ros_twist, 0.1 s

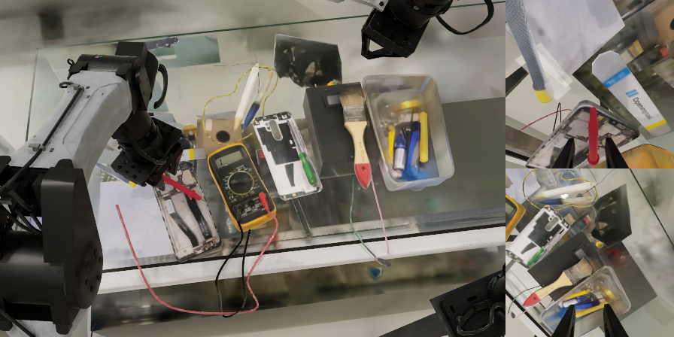R 375 -224 214, 26 13 -96, 65 -76 7, 28. L 370 116 32, -14 -11 -98, 60 -80 0, 31. Camera 20 93 740, 40 -15 -90, -35 -94 0

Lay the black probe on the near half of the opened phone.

right_twist: {linear: {x: 0.000, y: 0.000, z: 0.000}, angular: {x: 0.00, y: 0.00, z: 0.00}}
right_gripper: {position: 0.028}
left_twist: {linear: {x: -0.006, y: 0.006, z: 0.093}, angular: {x: 0.00, y: 0.00, z: 0.00}}
left_gripper: {position: 0.031}
